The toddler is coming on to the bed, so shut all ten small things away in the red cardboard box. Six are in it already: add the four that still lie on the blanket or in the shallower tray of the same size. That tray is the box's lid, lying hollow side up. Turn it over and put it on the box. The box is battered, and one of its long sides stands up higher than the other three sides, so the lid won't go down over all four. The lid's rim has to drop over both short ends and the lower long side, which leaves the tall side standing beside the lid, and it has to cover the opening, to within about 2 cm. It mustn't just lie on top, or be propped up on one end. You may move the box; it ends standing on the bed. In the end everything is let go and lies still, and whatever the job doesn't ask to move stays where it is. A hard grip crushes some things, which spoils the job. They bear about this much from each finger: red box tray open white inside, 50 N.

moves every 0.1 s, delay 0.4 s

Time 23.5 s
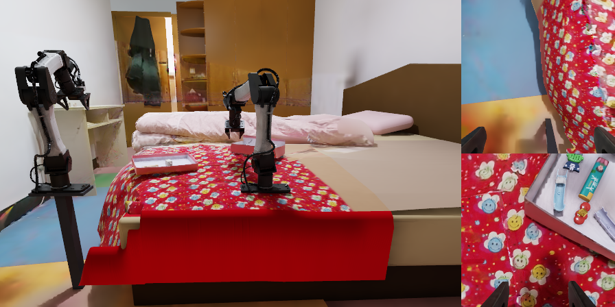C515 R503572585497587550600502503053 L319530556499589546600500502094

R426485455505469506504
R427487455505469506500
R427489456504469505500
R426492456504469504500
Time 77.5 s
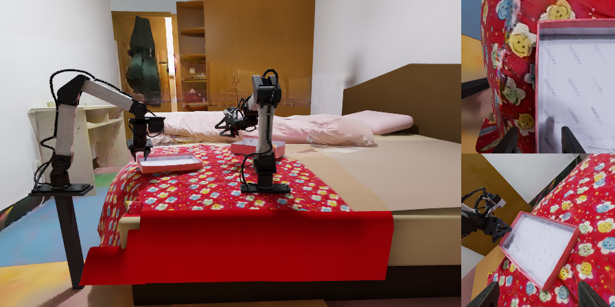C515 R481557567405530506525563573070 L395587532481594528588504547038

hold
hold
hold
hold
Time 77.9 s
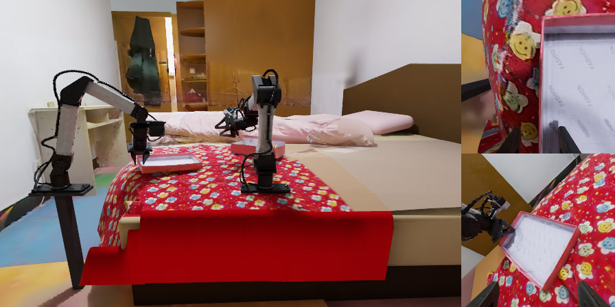C515 R481557567405530506525563573070 L394591532478594526588507547032

hold
L499500500500500501494
L499500500500500501494
L499500500500500501489
L499500500500500501489
L499501500500500500489
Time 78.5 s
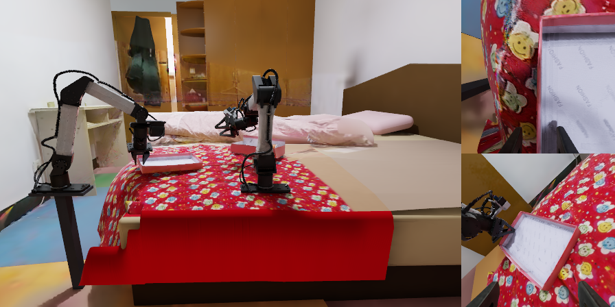C515 R481557567405530506525563573070 L394591532479594526588507547029

L499501500500500500492
L499501500501500500493
L499501500500500500495
hold
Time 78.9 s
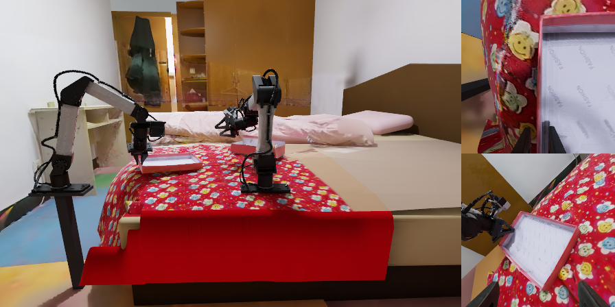C515 R481557567405530506525563573070 L394591532479594526588507547015

hold
hold
hold
L499491501
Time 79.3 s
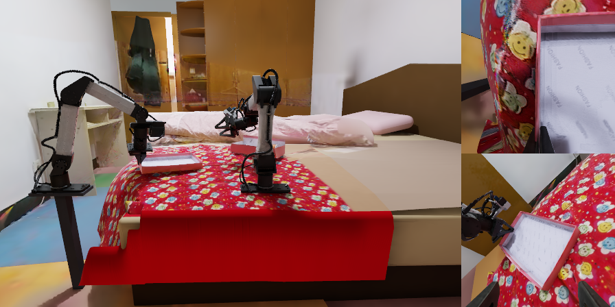C515 R481557567405530506525563573070 L394592532479594526588507547002

L499481502
L499462504
L500443506
L503432515505503499500
L503429522508506499500
L500438535514511500500
L499444548520516501500
L502453562527520501500
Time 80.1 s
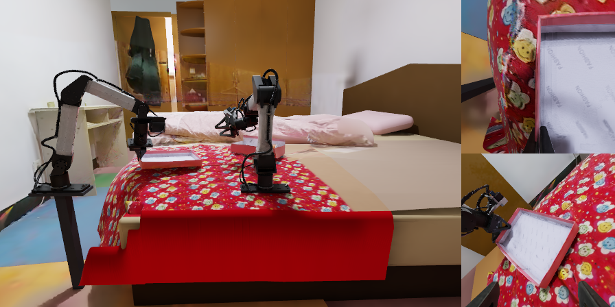C515 R481557567405530506525563573070 L395584534478594525588508547002

L509454571532524498500
L518453580536527494500
L521452583539528492500
L525450585540528491500
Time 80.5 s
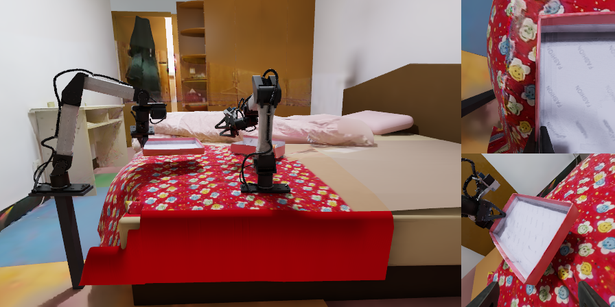C515 R481557567405530506525563573070 L396573542480593532591506540002

L529446586541528490500
L533440586542528488500
L535433584543528486500
L536431574540526485500
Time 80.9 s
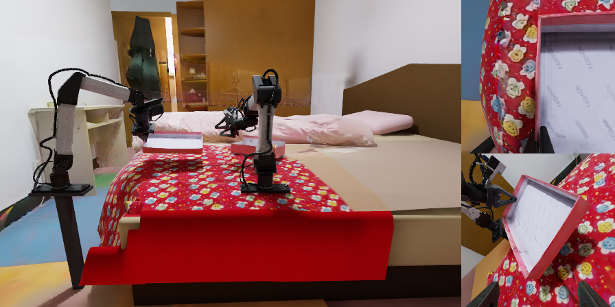C515 R481557567405530506525563573070 L395570562488583555599505514002

L537431565537524485500
L536438549532520486500
L532449537526516487500
L527457524520512488500
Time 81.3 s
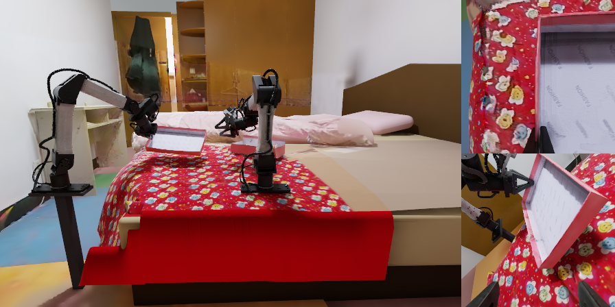C515 R481557567405530506525563573070 L396569584504568574599506489002

L523459516516508488500
L519460512514505487500
L517461510513504487500
L516462510512503487500
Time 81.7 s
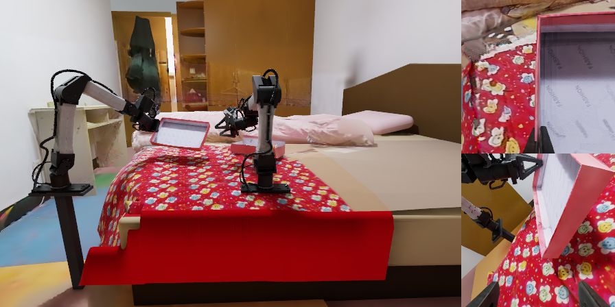C515 R481557567405530506525563573070 L400563596519553583596506474002

L515463510512502487500
L513464510511501488500
L511467509510501489500
L509471507509500491500
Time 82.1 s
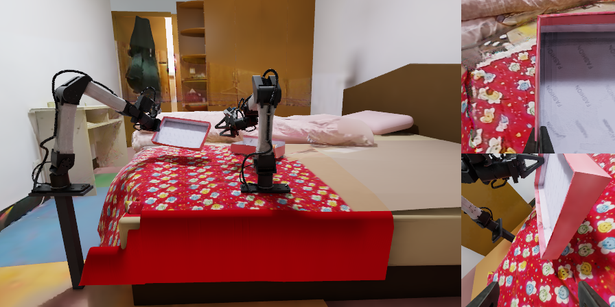C515 R481557567405530506525563573070 L402562597523550583595506470002

L507475506507500492500
L505479505506500494500
L504484503504500496500
L502487502503500497500
